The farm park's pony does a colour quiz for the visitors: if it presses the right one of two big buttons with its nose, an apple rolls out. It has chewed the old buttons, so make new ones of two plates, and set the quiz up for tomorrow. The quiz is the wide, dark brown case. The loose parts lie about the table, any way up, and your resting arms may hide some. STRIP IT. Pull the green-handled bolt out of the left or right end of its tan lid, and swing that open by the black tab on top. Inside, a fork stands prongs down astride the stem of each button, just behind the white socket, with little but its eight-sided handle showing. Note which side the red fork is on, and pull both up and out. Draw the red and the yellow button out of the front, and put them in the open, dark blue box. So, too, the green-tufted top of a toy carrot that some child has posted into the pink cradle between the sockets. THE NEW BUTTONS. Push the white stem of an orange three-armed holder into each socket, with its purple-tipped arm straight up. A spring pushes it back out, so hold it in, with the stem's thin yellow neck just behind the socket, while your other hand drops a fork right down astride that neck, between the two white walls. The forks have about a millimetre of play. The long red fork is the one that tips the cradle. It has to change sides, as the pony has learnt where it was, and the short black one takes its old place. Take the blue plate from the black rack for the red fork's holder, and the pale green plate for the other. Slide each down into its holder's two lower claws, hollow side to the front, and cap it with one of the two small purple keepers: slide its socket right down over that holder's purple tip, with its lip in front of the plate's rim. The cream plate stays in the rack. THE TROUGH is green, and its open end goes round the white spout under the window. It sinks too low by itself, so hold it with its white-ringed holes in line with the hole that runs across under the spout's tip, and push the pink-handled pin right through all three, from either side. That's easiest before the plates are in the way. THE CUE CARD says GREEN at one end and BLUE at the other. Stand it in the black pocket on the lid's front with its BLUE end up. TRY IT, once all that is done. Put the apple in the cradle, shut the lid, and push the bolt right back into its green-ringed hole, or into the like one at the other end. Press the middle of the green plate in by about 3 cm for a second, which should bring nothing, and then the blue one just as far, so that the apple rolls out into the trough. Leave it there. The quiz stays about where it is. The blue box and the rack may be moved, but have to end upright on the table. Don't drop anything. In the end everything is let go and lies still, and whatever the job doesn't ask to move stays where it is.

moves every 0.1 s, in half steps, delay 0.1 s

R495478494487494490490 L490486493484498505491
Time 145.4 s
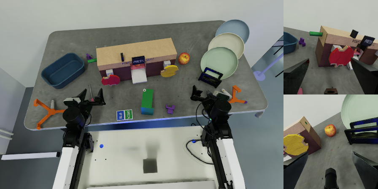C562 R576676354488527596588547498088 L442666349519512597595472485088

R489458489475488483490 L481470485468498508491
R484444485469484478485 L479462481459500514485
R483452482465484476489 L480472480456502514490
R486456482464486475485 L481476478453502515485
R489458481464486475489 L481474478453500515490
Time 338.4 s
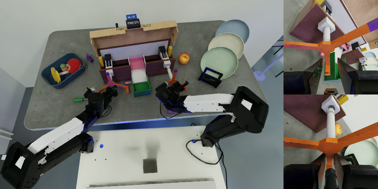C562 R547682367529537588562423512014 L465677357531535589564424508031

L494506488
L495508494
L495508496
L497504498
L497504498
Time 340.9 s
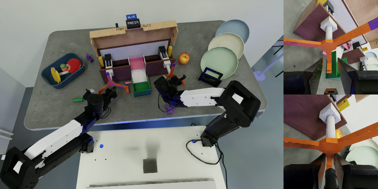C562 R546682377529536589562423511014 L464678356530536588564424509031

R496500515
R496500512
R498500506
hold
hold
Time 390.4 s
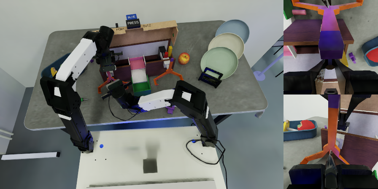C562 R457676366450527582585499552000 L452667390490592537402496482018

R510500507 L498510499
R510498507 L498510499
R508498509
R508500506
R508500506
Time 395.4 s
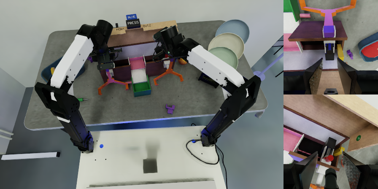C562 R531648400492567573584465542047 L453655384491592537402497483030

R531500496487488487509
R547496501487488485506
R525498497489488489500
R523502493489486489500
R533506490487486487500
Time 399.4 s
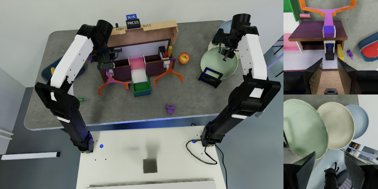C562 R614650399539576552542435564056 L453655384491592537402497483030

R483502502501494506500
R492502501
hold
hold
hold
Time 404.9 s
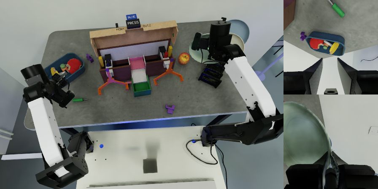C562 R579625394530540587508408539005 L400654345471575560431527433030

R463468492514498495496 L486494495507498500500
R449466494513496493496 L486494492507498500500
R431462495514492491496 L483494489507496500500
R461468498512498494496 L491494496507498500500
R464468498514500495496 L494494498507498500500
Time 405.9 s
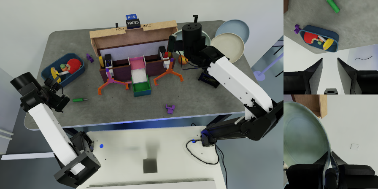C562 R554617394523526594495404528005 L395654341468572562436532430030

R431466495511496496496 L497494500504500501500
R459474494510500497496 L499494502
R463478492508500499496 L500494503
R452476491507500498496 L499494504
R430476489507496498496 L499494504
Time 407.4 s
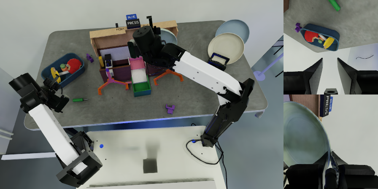C562 R510613386507526596483405527005 L394653341468571563436533430030

R461506465494498501496
R446512456492494501496
R467510470494496501496
R475514471494498501496
R469516461495496504496
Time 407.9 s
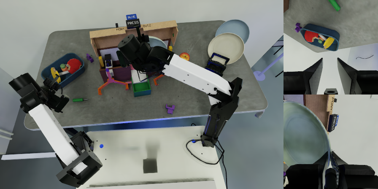C562 R500616379502532595481407532005 L394653341468571563436533430030

R456524449492494501496
R473516467494496501496
R476518469495498504496
R468520466496498505496
R455530453494494505496
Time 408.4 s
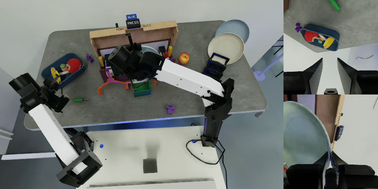C562 R490623369496538592479409537005 L394653341468571563436533430030

R472520468
R471518475498500506496
R461520475500500507496
R449532468498498509496
R469520478
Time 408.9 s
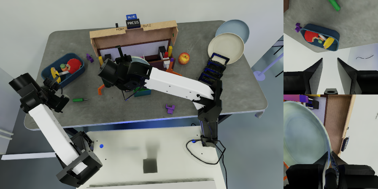C562 R479631361491543590479411540005 L394653341468571563436533430030

R467518487501502508496
R454520490503502512496
R444530487503500512496
R460518490503500510496
R468508496503502512496
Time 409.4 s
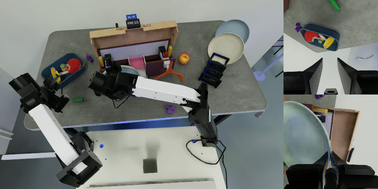C562 R469639358487544589482411542005 L394653341468571563436533430030

R472506501504504511496
R472510501504504511496
R477510500504504508496
R482502501504504508496
R486498502504504508496
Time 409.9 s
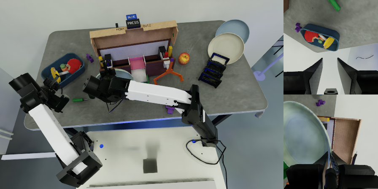C562 R462643358485543589487410542005 L394653341468571563436533430030

R489498501504504505496
R489498501504502505496
R490500500504502505496
R488500499504502505496
R493500500
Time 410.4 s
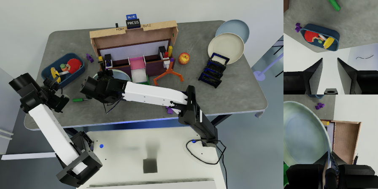C562 R459645358484543589490410541005 L394653341468571563436533430030

R497496500
R502490501505504504496
R502490501505504504496
R502492501503504502496
R503492502
R504494501
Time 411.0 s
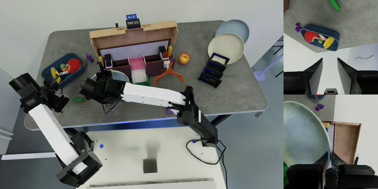C562 R459645358484542589491409541005 L394653341468571563436533430030

R504496501
hold
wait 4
R498502503
R497508508
R496512512498498499496
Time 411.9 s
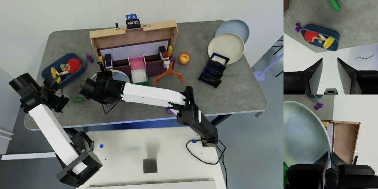C562 R459644358484541590491409540005 L394653341468571563436533430030

R495514514
R493514512
R494516508
R494522505497496498496
R495522504
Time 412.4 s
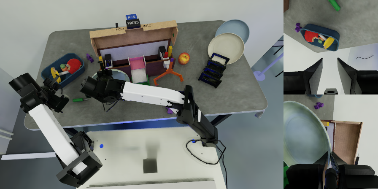C562 R459647360485542590490409541005 L394653341468571563436533430030

R493518502
R496516502
R496510502
R497512500
R497512500
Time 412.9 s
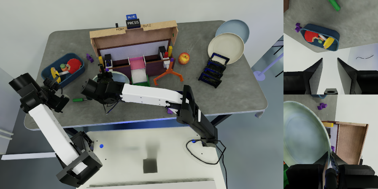C562 R458651360484542589490409541005 L394653341468571563436533430030

R499510502
R502512501
R499512502
R497510500
R497510500
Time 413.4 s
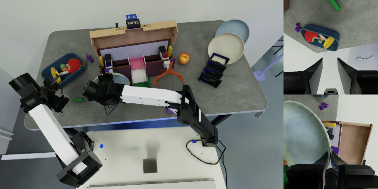C562 R458654360484542589490409541005 L394653341468571563436533430030

R497514500
R497514500
R497514500
R500500500500500500496
hold
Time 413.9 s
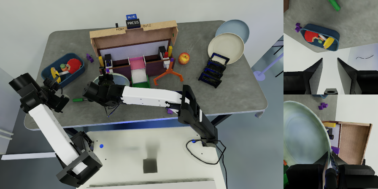C562 R458654360484541590491409540005 L394653341468571563436533430030

hold
hold
hold
R500502500500500500526
R500502500500500500526
R500502500500500500519
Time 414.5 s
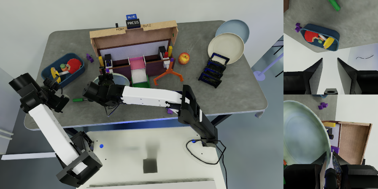C562 R459654360485541590491409540026 L394653341468571563436533430030

hold
hold
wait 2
R505490474
R512476449
R516464429498500499500
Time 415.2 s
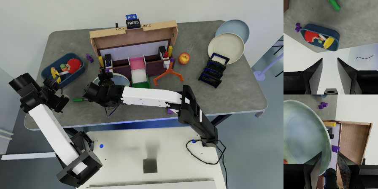C562 R459654357485541590490409540028 L394653341468571563436533430030

R515466451
R534474501493506500500
R552476540486510499500
R561470555482512501500
R543478533487508500500
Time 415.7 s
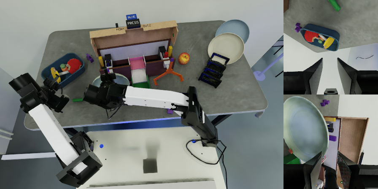C562 R467647357489547587493412547028 L394653341468571563436533430030

R541486526487506500500
R547490531486506499500
R560482546483508502500
R546482535489506501500
R545488527489504501500
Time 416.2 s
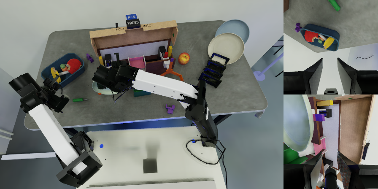C562 R478643366495555583498417555028 L394653341468571563436533430030

R549494528486504499500
R564492541484506501500
R548492529488504499500
R545494524488502499505
R549498528486502499505
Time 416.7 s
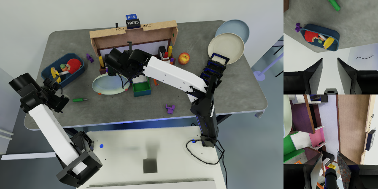C562 R488643373498563577502423563030 L394653341468571563436533430030

R565496540484506501500
R549494528490504500500
R546498522490500500500
R552502525487500500500
R566500538486504502500
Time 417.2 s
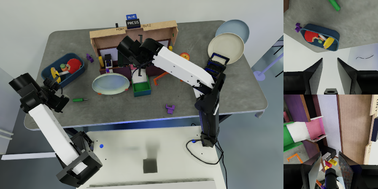C562 R501643382501570571506429570033 L394653341468571563436533430030

R546498525492502501500
R544502518489500501500
R550506520486500502500
R568506532486502502500
R548502519490500500500
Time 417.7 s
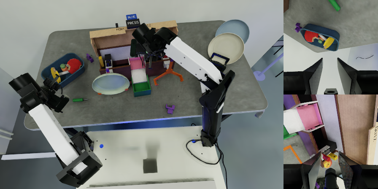C562 R515644390503576565512435575033 L394653341468571563436533430030

R543504513490498503500
R552508515488500503500
R570506523488502503500
R549504515492500501500
R546508505488500503506
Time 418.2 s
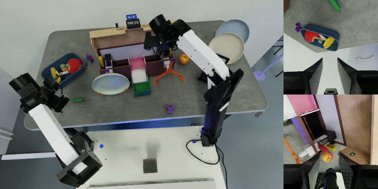C562 R529645396504581559517441579033 L394653341468571563436533430030

R555512504485500503506
R574516509485504503500
R548510504489500501500
R544512496488500503500
R553518493485502503500
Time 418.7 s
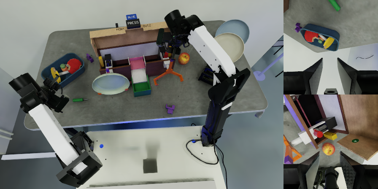C562 R541649398504586551521449583038 L394653341468571563436533430030

R572522495482506504500
R548514494488502503500
R542516484486502505500
R550522480484504505500
R569526479480506503500
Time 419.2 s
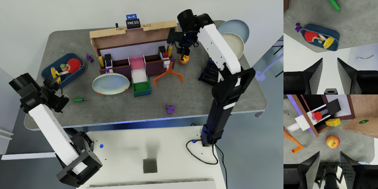C562 R556654398505591541529459587038 L394653341468571563436533430030

R546518482486502502500
R540518478485502503500
R548524474484504505500
R563530470481506505500
R541520476488502503500
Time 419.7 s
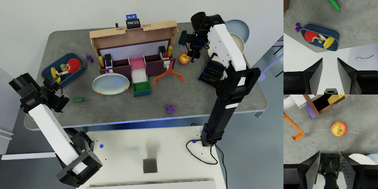C562 R570661394507595529536471588038 L394653341468571563436533430030

R535518474486502505500
R544522468485502506500
R561530463484506505500
R539520472488502503500
R532520472488502506500
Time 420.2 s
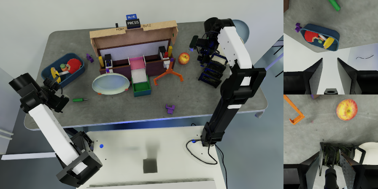C562 R583667389507598519543480588038 L394653341468571563436533430030

R541526466485502506500
R552532462484504505500
R535522471488502506500
R522518474490500507500
R518518476490500507500
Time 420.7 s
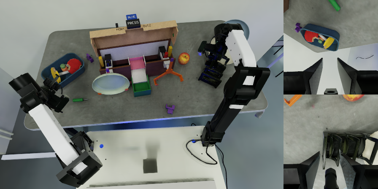C562 R592673384505599510547489587038 L394653341468571563436533430030

R521518476491502506500
R516516479491500506500
R511514483492500507500
R505510486494498505500
R503510487494498505500
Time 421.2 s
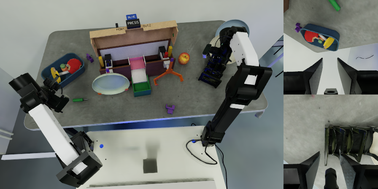C562 R598676381504600505551494586038 L394653341468571563436533430030

R503508487494498505500
R504508485494498505500
R504508485494498505500
R500506487494498505500
R496504489496498505500
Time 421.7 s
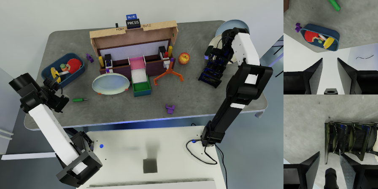C562 R600678379504600502552496586038 L394653341468571563436533430030

R492500491496498505500
R490498493498496506500
R492496494
R492498494
R494498495
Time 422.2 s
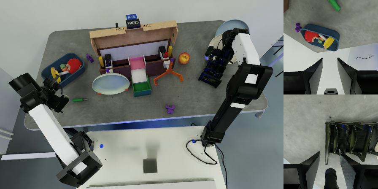C562 R600678379502600502551497586038 L394653341468571563436533430030

R495498496
R497498498
hold
hold
R500518497501502498493
R498534496501502498493
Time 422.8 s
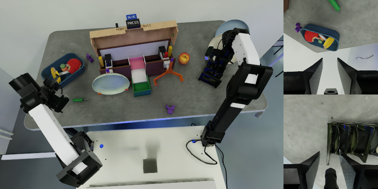C562 R599679378501600501551499586036 L394653341468571563436533430030

R500540497501504498495
R500524503
R502518504
R502520504
R503522502
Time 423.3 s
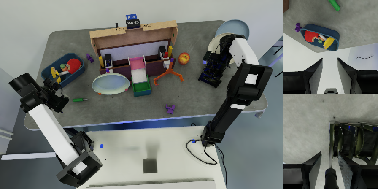C562 R599686377501600501551499586032 L394653341468571563436533430030

R503520502
R502520501
R500520503
R502520504
R503516502
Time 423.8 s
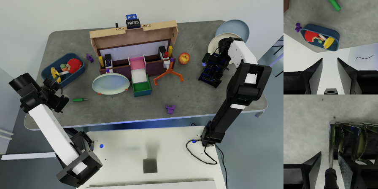C562 R599689377501600502551498586032 L394653341468571563436533430030

R502510501
R502506501
R502506501498502499468
R502506501498502499468
R502504501498502499481
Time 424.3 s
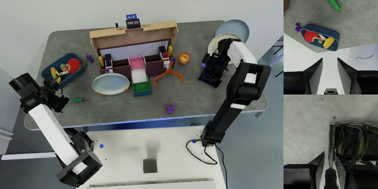C562 R599690378502600502552497586008 L394653341468571563436533430030

R501504498498502499492
R501504498498500499492
R501502498498500499492
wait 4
R491500483
R481498465
R470500447
R461500435494500505492
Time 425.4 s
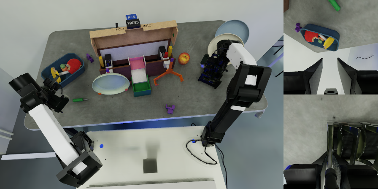C562 R597690374504600504552494585009 L394653341468571563436533430030

R461500435495500506492
R460500437495500506492
R460500437495500506492
R460500437495500506492
R461498440495500506492
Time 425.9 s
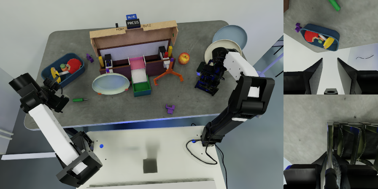C562 R590690362504600504552495585009 L394653341468571563436533430030

R465498448495500506492
R470498454495500506492
R479498469496500505492
R480498470496500505492
R482498471496500505492
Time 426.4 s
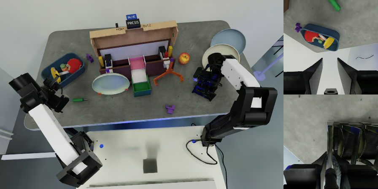C562 R586690355504600504552495585009 L394653341468571563436533430030

R482498471495500506492
R483498472495500506492
R482498471495500506492
R480498470495500506492
R482498471495500506492
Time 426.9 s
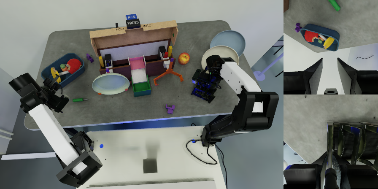C562 R584690352504600504552494585009 L394653341468571563436533430030

R485498476495500506492
R489498481495500506492
R489498484495500506492
R489498484495500506492
R489498484495500506492
R491498486495500506492
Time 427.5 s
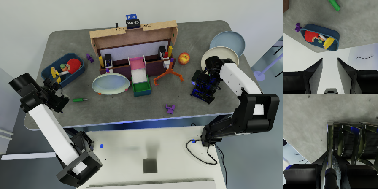C562 R583690351504600504552495585009 L394653341468571563436533430030

R493498487496500505492
R493498492
R495498496
hold
hold
